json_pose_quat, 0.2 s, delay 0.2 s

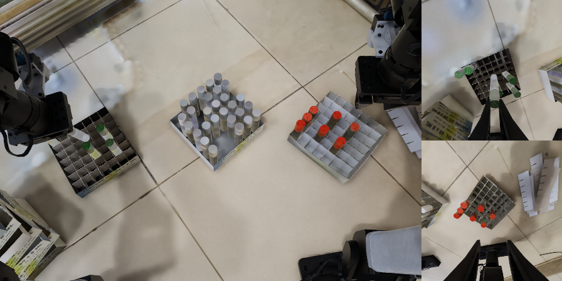R 252 -290 179, 2 -2 -100, -22 -97 1, 44. L 322 258 140, 23 -7 -97, 8 -99 9, 15. Camera 6 0 705, 40 -1 -92, -15 -99 -5
{"right": {"position": [0.252, -0.290, 0.179], "rotation": [0.008, 0.993, -0.113, 0.013], "gripper": 0.044}, "left": {"position": [0.322, 0.258, 0.140], "rotation": [0.040, 0.992, 0.047, 0.113], "gripper": 0.015}}

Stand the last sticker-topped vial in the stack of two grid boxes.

{"right": {"gripper": 0.045}, "left": {"position": [0.325, 0.260, 0.141], "rotation": [0.044, 0.988, 0.037, 0.146], "gripper": 0.010}}
